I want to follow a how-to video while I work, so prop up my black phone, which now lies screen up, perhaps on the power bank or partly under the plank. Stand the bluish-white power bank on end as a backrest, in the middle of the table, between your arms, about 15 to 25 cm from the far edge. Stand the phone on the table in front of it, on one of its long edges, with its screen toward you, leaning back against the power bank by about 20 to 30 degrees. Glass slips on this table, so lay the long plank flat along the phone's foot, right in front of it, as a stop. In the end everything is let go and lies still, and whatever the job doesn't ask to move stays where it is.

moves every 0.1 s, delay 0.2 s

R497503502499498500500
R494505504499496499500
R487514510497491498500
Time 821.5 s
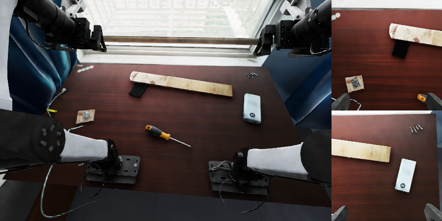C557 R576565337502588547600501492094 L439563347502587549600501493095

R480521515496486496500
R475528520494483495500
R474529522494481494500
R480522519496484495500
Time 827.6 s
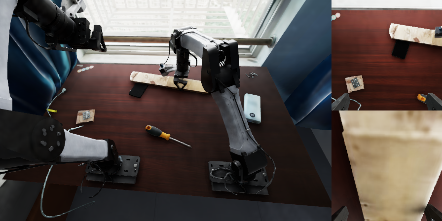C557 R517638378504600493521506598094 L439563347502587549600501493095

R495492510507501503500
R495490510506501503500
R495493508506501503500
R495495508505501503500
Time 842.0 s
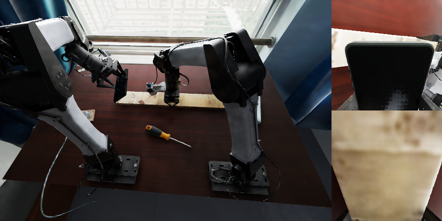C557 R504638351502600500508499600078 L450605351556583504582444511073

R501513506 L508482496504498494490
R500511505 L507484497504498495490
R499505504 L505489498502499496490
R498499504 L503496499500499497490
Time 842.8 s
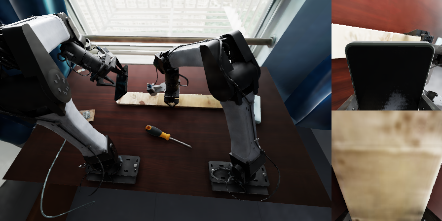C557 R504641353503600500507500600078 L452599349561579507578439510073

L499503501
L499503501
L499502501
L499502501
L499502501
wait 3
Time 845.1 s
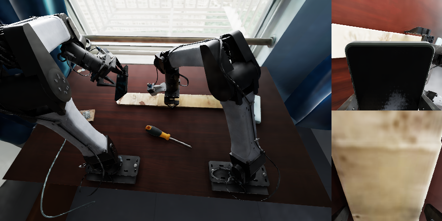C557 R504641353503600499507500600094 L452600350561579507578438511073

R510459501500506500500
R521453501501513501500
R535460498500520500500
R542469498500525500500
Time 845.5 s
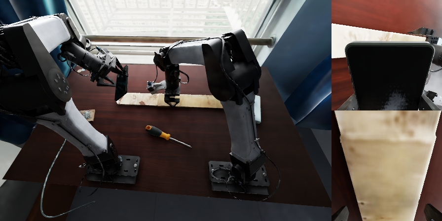C557 R504637352504600497508502600094 L452600350561579507578438511073

R530481495500519500500
R531490492499520499500
R532491494499522499500
R524489496501518500500
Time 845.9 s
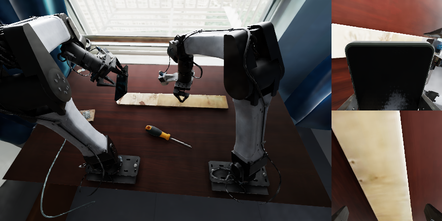C557 R518629353505600495530503595094 L452600350561579507578439511073

R529486499502520500500
R532486498502522500500
R525488498502517500500
R529488498501519500500
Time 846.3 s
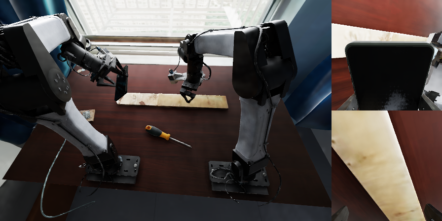C557 R527629351505600492545505589094 L452600350561579507578439511073

R532489498501522500500
R525489497501517500500
R529489496501520500500
R532488496501521500500
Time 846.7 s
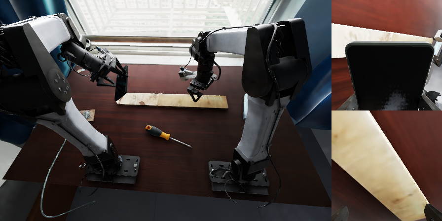C557 R538628351505599489564505577094 L452600350561579507578439511073

R524489496501517500500
R529489497501519499500
R531489497501521499500
R524490496501517499500
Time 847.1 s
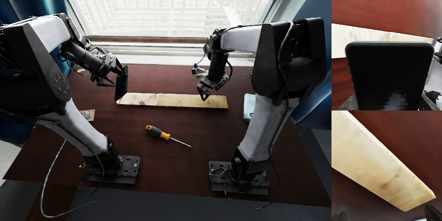C557 R549627350504599487577505563094 L452600350561579507578439511073

R529489496501520499500
R533489495501521499500
R525489496501517499500
R529489496501519499500
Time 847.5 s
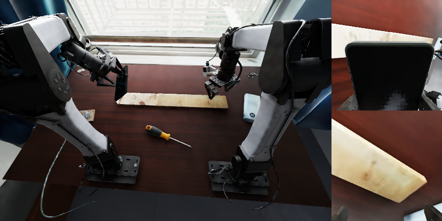C557 R558627349502599485588505547094 L452600350561579507578439511073

R532489496500521498500
R524489498501517498500
R529488499501519498500
R533488501501521498500
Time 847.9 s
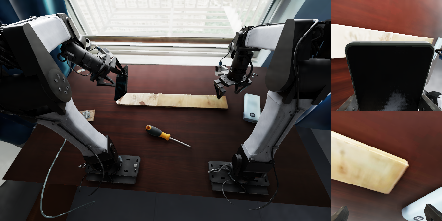C557 R567627348500599484595505532094 L452600350561579507578439511073

R526489503501517498500
R531491502500519498500
R533495499498521498500
R525497499498517498500
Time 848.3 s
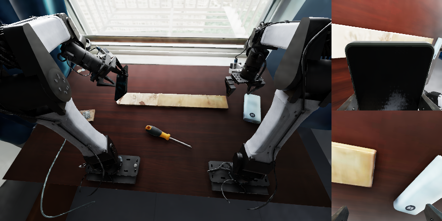C557 R579624347498599484599504510094 L452600350561579507578439511073

R529498499498518498500
R528498499498518498500
R527498501498517498500
R525500500498516498500
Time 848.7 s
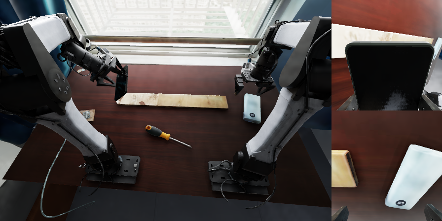C557 R588624346496598483600503492094 L452600350561579507578439511073

R520501499498513498500
R516501500499511498500
R514501500499510498500
R512501501499508498500
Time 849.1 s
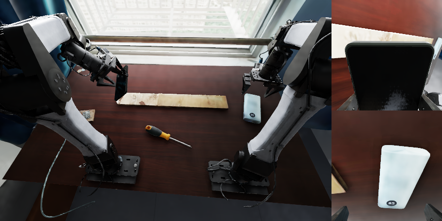C557 R596624346494598482597502477094 L452600350561579507578439511073

R509503502500506499500
R505505502500504499500
R503507503
R503509503
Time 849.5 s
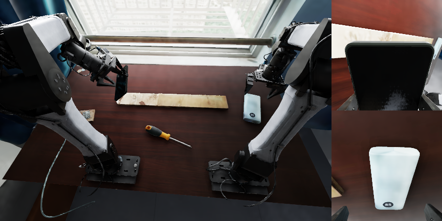C557 R599625345493598482596501471094 L452600350561579507578439511073

R502509503
R502508502
R502506502
R502505501
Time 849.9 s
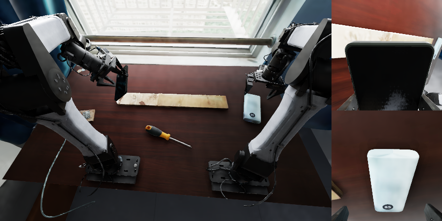C557 R599626345493598482595501470094 L452600350561579507578439511073

R502504501
R501504501
R501504501
R501503500
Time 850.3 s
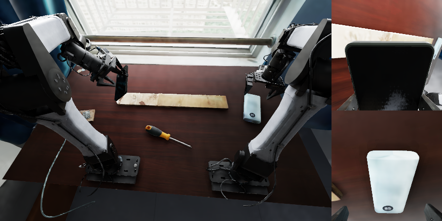C557 R599627346493598483595501469094 L452600350561579507578439511073

hold
hold
hold
hold
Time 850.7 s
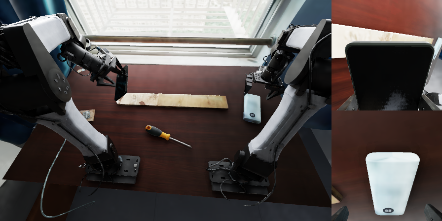C557 R599628346493598483595501468094 L452600350561579507578439511073

R501502497
R501505495
R502513491
R503517490
R504514493
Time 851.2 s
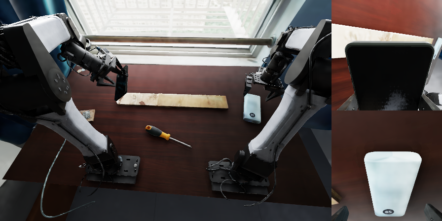C557 R599630345493598481595501468094 L452600350561579507578439511073

R504511498503498498500
R505508503504498498500
R503507503504498498500
R503506503503498498500
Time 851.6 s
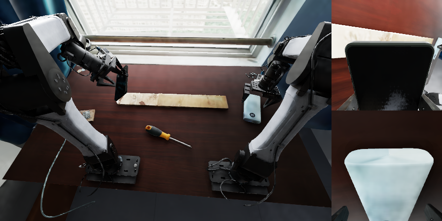C557 R599636341492597479594501467094 L452600350561579507578439511073

R503506503503498498500
R503504503502498499500
R502505502
R502506501
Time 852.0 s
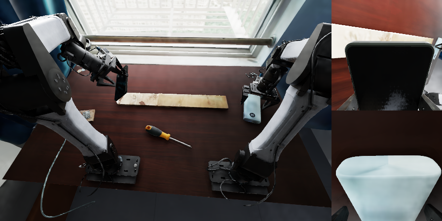C557 R599639341493598481594501467094 L452600350561579507578439511073

R501507499
R501505499
R501502500
hold
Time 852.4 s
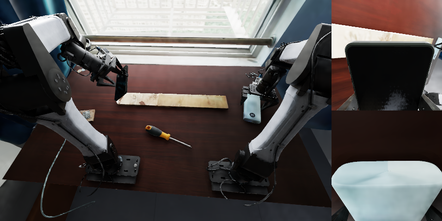C557 R599640341493598482594500467094 L452600350561579507578439511073

hold
hold
hold
R500500500500499500460
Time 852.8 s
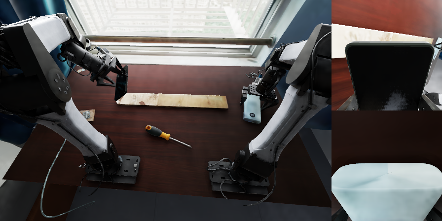C557 R599641341493598482595501467094 L452600350561579507578439511073

R500500500500499500460
R500500500500500500460
R500500500500500500460
R500500500500500500460
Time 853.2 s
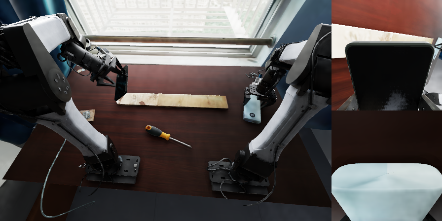C557 R600641341493598482595500468069 L452600350561579507578439511073

R500500500500500500460
R500497500
R500493500
R500480500
R500467500
R490449504505499499490
R481433508510499498490
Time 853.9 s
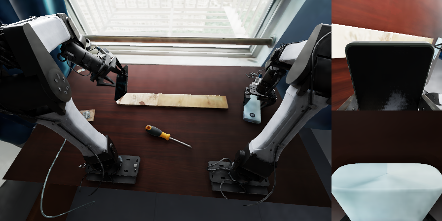C557 R599641341493598481595501468069 L452600350561579507578439511073

R468435512516499496490
R458443515521499496490
R458460514520500497490
R458472515520501499490
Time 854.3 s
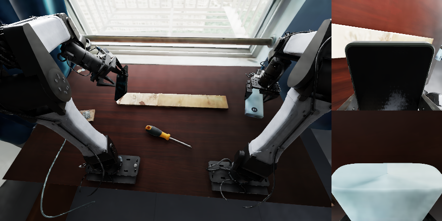C557 R595629343497599489596499471069 L452600350561579507578439511073

R461475521522502498490
R465474525524502497490
R463469528527501497490
R463468531529502497490
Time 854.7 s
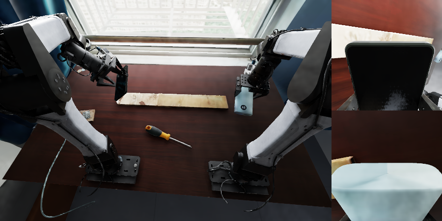C557 R582624344500600501597500475069 L452600350561579507578439511073

R466469530528502497490
R465469532529502497490
R465468535531502497490
R469467534530503497490
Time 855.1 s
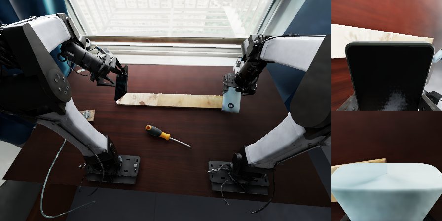C557 R569622347502598518598502479069 L452600350561579507578439511073

R467465536532503498490
R466463539534503498490
R469463538533503498490
R466460540534503499490
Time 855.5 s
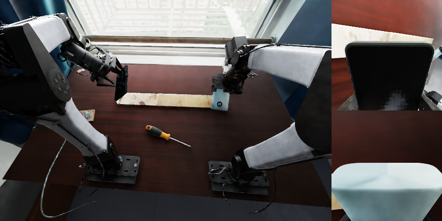C557 R557621350505594533599501483069 L452600350561579507578439511073

R465457543536504499490
R467456542536504500490
R464454542537504501490
R463453543539504502490
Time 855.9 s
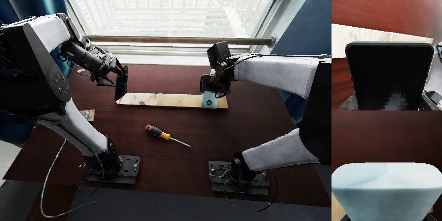C557 R546621354508588548599498487069 L452600350561579507578439511073

R465454541537504503490
R462455542537504503490
R460457542538504504490
R463457540536504504490
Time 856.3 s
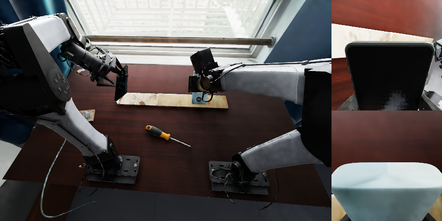C557 R535619358509576564600496491069 L452600350561579507578439511073

R460454539537504505490
R459450540539504506490
R461452536537503507490
R458454533536502507490
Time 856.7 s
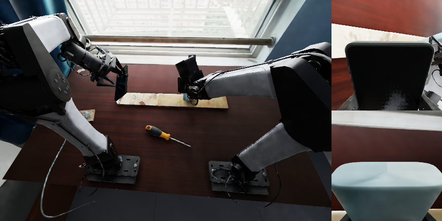C557 R524620364510563577599492493070 L452600350561579507578439511073

R457456530535501507490
R458457527533501507490
R464463523529501508490
R470467519525500509490
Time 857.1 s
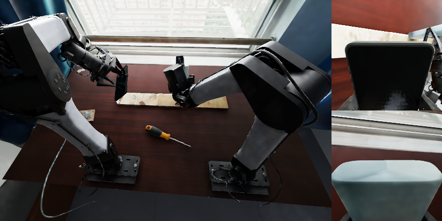C557 R514619371510544589599490494069 L452600350561579507578439511073

R477467517523501511490
R480468516521501511490
R481471514518501511490
R483473511515500510490
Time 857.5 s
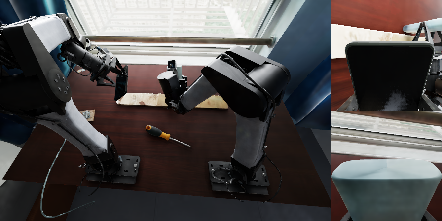C557 R507621374509531594599488494069 L452600350561579507578439511073

R486476508512500510490
R488479507511500509490
R488482506510500509490
R489485506509499508490
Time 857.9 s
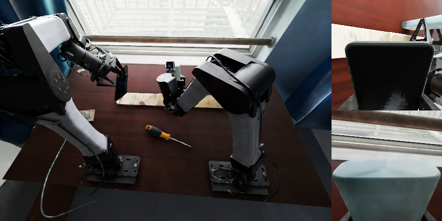C557 R506621376510526596599490493069 L452600350561579507578439511073

R489485505508499508490
R489485505507499507490
R490485504506499506490
R490485504506499506490
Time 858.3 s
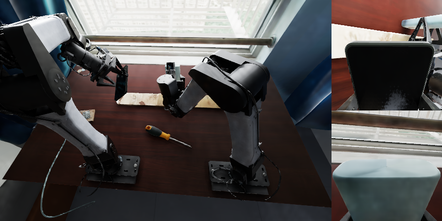C557 R505621376510523597599493492069 L452600350561579507578439511073

R490485504506499506490
R490485504506499506490
R491485504505499506490
R492485503505499505490
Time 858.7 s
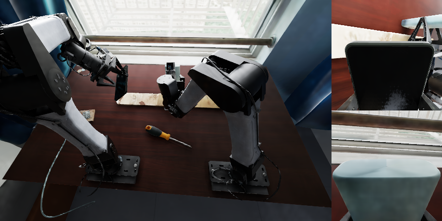C557 R505621376510522597599493492069 L452600350561579507578439511073

R494485503504499505490
R496486503504499505490
R498486504504500505490
R500486503504501504490
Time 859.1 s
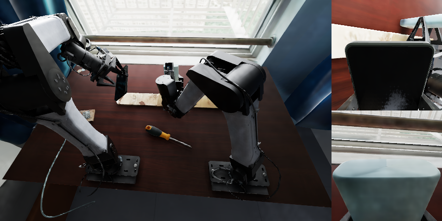C557 R503621376508522597600494493069 L452600350561579507578439511073

R500487503504501504490
R501488503504501503490
R501490502503501503490
R502492501502501502490
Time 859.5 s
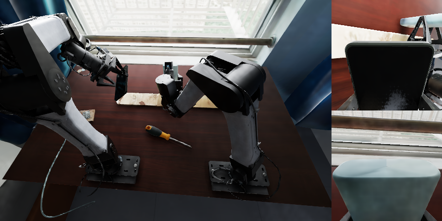C557 R502619377507520598600496494069 L452600350561579507578439511073

R502494501
R502496500
R501496500
R501496500
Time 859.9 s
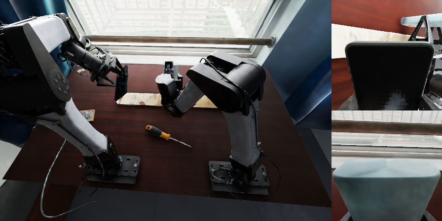C557 R502618377507519598600497494069 L452600350561579507578439511073

R501496500
R501496500
R501497500
hold
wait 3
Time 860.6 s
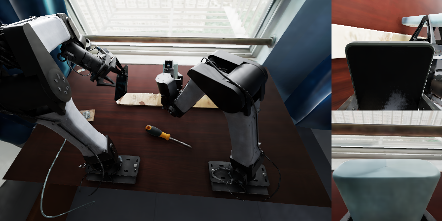C557 R502617377507518598600498493069 L452600350561579507578439511073

R500502499501500499490
R500502499503500499490
R500505498505500499490
R501510498506500498490
R502519497503500497490
R502527496499500495490
R501527496497499495490
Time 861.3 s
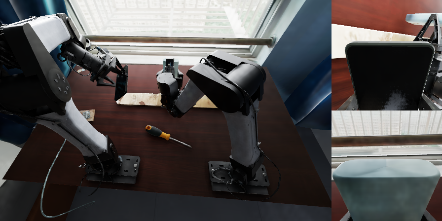C557 R502613378508510599600503492069 L452600350561579507578439511073

R501526496497499495490
R500525495496498495490
R500526495496498494490
R500526495496498494490
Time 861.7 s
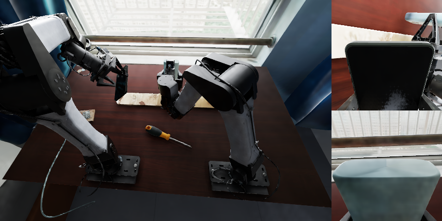C557 R503614378509508599600503491069 L452600350561579507578439511073

R500526495495498494490
R500526495495498494490
R500526495495498494490
R500523496495498494490
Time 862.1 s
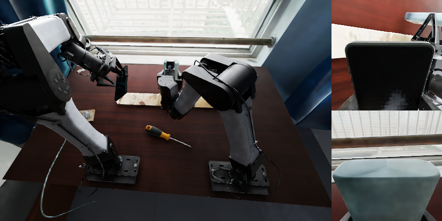C557 R503615378509508599600503491069 L452600350561579507578439511073

R499516497496498496490
R497505498
R496500500
R497500500
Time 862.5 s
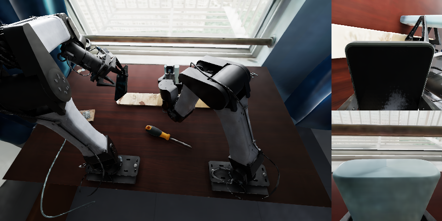C557 R504621377509511599600498491069 L452600350561579507578439511073

hold
hold
hold
R500501500
